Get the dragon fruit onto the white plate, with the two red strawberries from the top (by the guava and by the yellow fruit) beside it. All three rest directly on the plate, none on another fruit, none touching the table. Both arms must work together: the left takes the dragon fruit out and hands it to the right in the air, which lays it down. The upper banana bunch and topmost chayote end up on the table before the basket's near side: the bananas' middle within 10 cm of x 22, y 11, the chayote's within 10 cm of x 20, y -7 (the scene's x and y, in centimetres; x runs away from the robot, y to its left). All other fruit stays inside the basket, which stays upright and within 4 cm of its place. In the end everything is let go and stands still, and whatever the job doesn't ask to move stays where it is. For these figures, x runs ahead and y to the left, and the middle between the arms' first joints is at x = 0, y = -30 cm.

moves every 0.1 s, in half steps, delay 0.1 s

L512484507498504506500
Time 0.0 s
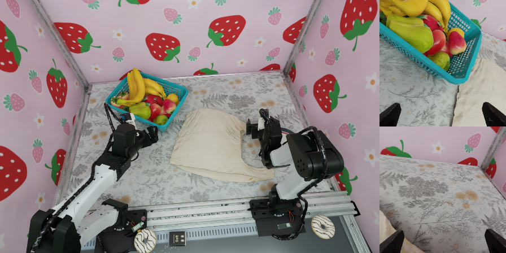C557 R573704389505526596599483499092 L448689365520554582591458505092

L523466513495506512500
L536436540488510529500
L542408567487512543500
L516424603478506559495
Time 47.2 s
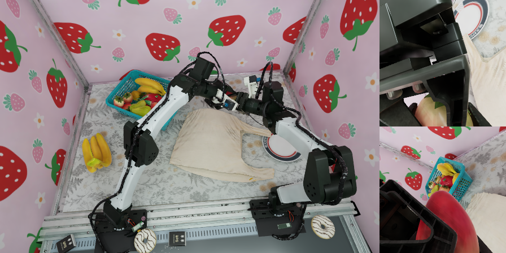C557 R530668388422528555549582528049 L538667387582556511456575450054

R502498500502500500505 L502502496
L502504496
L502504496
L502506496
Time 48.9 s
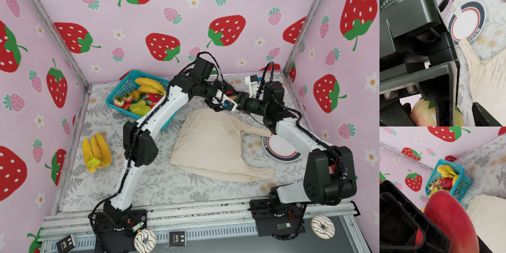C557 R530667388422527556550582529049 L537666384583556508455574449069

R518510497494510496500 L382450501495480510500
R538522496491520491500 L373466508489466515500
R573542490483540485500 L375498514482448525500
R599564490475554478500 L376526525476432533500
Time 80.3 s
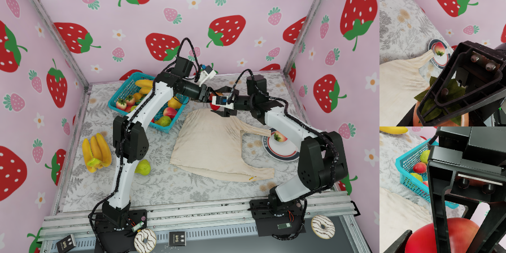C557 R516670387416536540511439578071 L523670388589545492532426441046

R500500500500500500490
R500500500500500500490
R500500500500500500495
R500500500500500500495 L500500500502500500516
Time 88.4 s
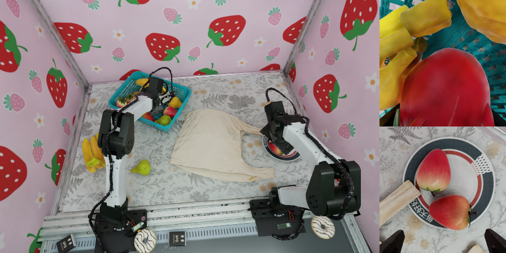C557 R587699358535590527560501420091 L445714426478575562532566432082

R500448466490506497500 L500502496
R502472472492504496500 L500502496
R503484478496504496500 L500504496
R503486486 L500502496
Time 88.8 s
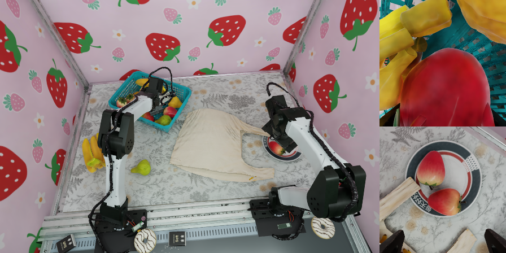C557 R587695355535591523559497420091 L445714426478575562532565431082

R502484492 L500504496
R500484494 L500502496
R500486496 L500502496
R500488500 L498502498
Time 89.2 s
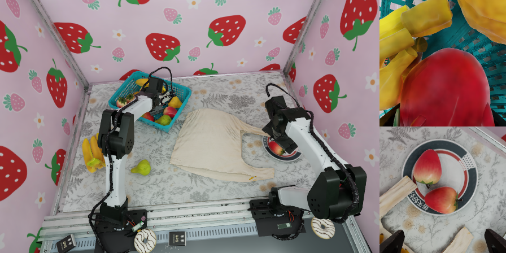C557 R587694354536591522559496419091 L445714426478576562532565432082

R502492502 L498502498
R502496502 L498502498
L500502496
hold
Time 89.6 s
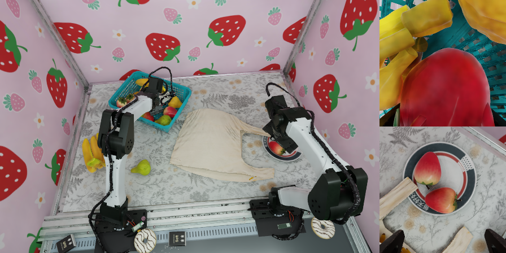C557 R587693354537590523558497419091 L445714426479576562533565432082

hold
L502488496
L508472496
L510456497
L512442499
L514426501504502500500
L514410505506504498500
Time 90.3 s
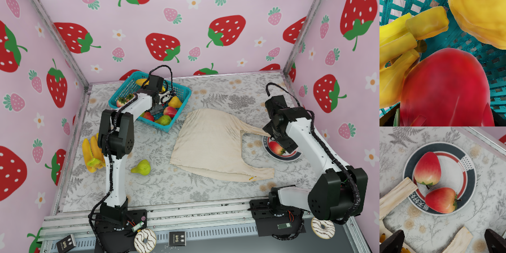C557 R587693354537590523558497419091 L447712424481580557533560427082

L512396505508504496500
L512382507510504495500
L510370505512502495500
L510358505512502495500
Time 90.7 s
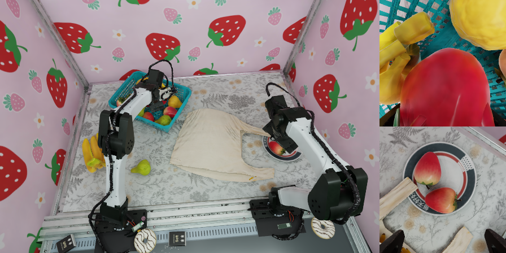C557 R587693354537590523558497419091 L450705423486583554533556424082

L508348500514500497500
L506344498514498497500
L504364492510498499500
L505386488508498500500
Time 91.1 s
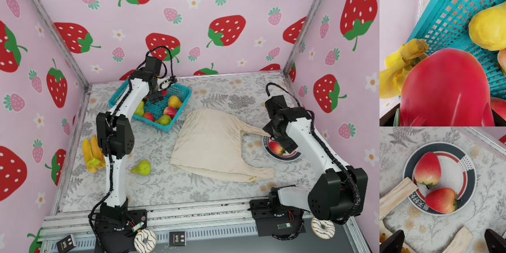C557 R587693354537590523558497419091 L452685425490581558535557426082

L503434488
L499480488498498506500
L496500492498498508500
L496494500502496506500
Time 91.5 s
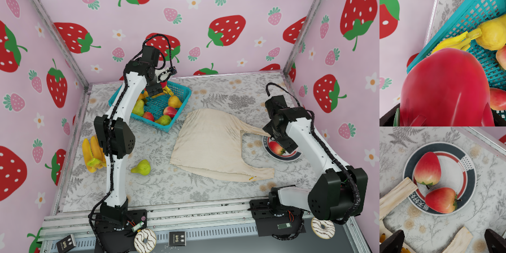C557 R587693354537590523558497419091 L452679423491582556535555425082

L498480504508496504500
L498474508510498505500
L498474508510498505500
L496474508510498505500
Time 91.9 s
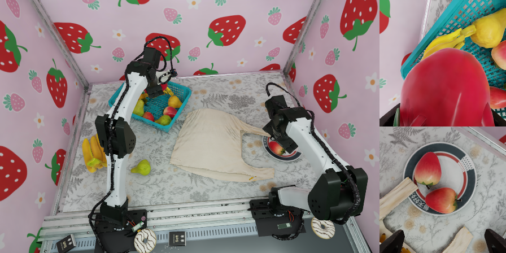C557 R587693354537590523558497419091 L452680422490582556535555424082

L496478508508498502500
L496482506506498502500
L498484506
L500492502
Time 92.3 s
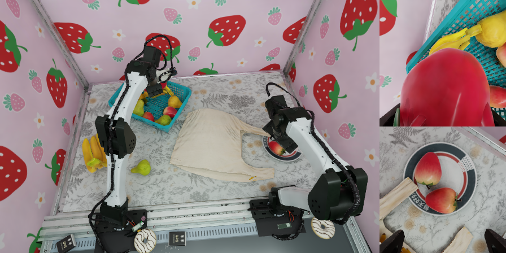C557 R587693354537590523558497419091 L452677423488580558535558427082

hold
L502504498
L502504498
L500504498
L500504500
L500504500
L500504500
L500504500
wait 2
R490490507506492508500 L523498491500512498500
R479478517511484517500 L545492483502522496500
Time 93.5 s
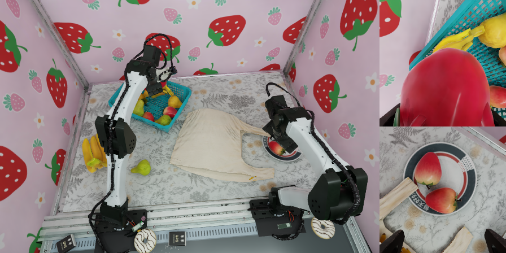C557 R587692354536590523559497419091 L452677424488580559535559427082

R460458532524472534500 L586480467506542492500
R445440545531462546500 L619450455513558487500
R430428556537450556500 L647418449521572481500
R416422563538438562500 L661404448527580478500
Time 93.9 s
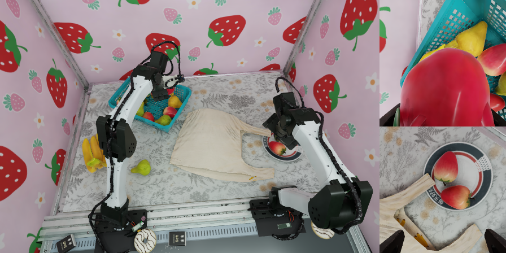C557 R582684359516591539567519428091 L467679417503581558518557420082

R406420568538430568500 L668412444527586478500
R398414568540424571500 L668424440525588479500
R394408570540420573500 L670432440523590479500
R390404567540418573500 L670432436525590479500
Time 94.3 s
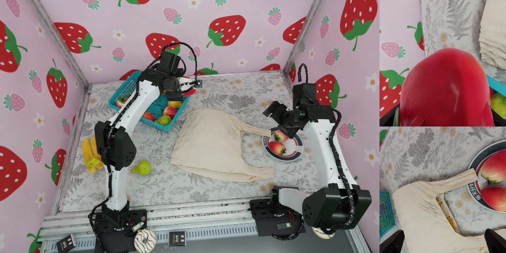C557 R572673368476582553573551454091 L493670408535574558491564424082

R390398565540416573500 L670426432525590477500
R390392559542414573500 L672420434530590476500
R401396550538420568500 L662430444528584476500
R411402539534424564500 L646454445521576479500
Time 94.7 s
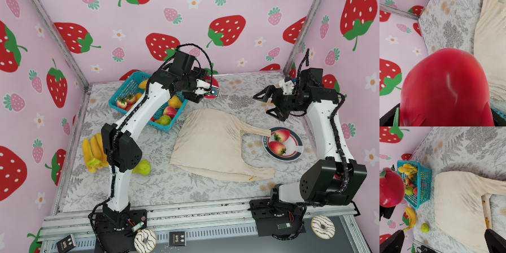C557 R559661380435560547563577490091 L518658398564562545469575442082

R429420520525438552500 L611476455515560485500
R442434504519450543500 L583486459509548489500
R459456489510466533500 L546492469504532492500
R471470482505478524500 L523494479500520494500
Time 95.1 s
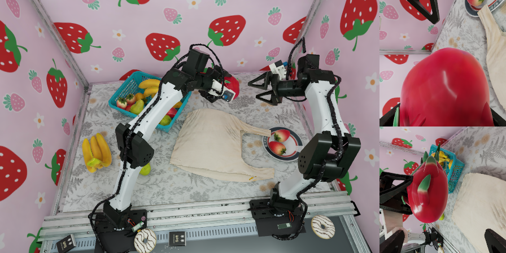C557 R552652386417543535549586512091 L533655394577554533462581456082

R479480483501486520500 L509498485498514496500
R483486487499490516500 L507498488498510496500
R485488491499492516500 L507500488496508498500
R487490491499492514500 L505500490496508498500
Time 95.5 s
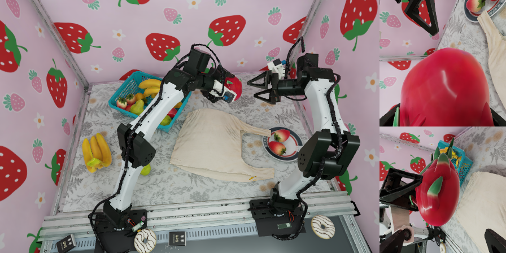C557 R551650385414540533546588514091 L534655393579554531461582458082

R488492493499492512500 L504500492496506498500
R492496494497494510500 L502502496
R494500498498496506500
hold
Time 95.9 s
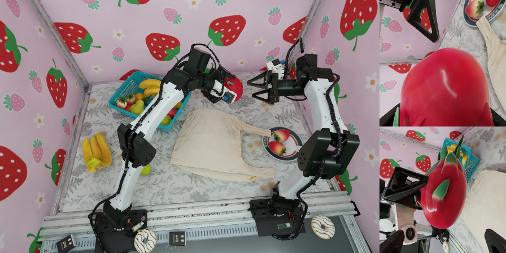C557 R549649384411535530541590515091 L534654391580553528461582458082

L498502502
L498500502
L498498502
L500496502
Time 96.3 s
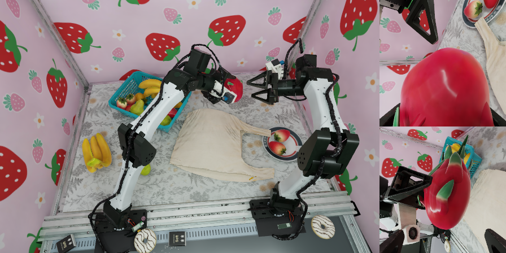C557 R549649384411535530540590516091 L534655391580553527460581457082

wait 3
L498504502
L498504502
R486506505496494500500
R469514508492486500500
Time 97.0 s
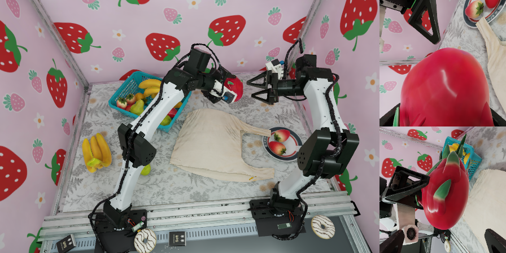C557 R549649384411535529540590515091 L534654391580553528461582458082

R445522513488476501500
R433528512484472501500
R429528508488480501500
R434524502492488502500
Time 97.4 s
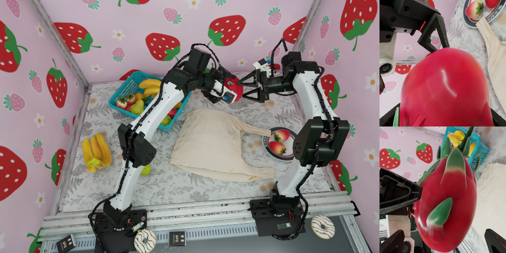C557 R538654387408536514538591514091 L534655391580553527460582458082

R448516501
R460510506
R480500507504506500500
R494490506506506498500 L500496500
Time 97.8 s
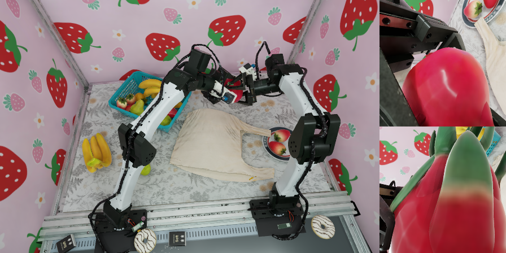C557 R530659387407535508536593512091 L534655391580554527460581457082

R504484504508506496500 L500496500
R504486502508506496500 L500496500
R504486500508504496495 L500494500
R504488500508504496495 L500494498
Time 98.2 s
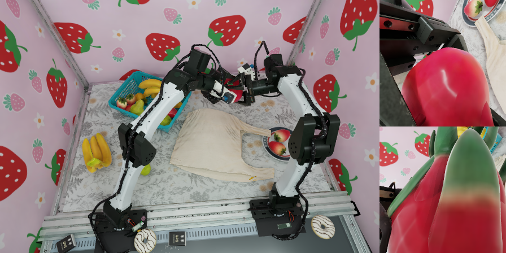C557 R530658387407535510536593512090 L534656392580554528460581457082

R504490498506504496490 L500494498
R502496498502502498490 L500496498
R502494498502502500490 L498498498
R500492496502500502490
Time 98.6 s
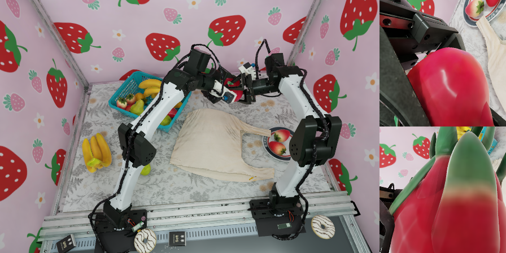C557 R530658388408537512538592513078 L534655392580553528461582458082

R500492496502500502490
R498492498502498502490
R498494498502498502490
R498496498500498502495
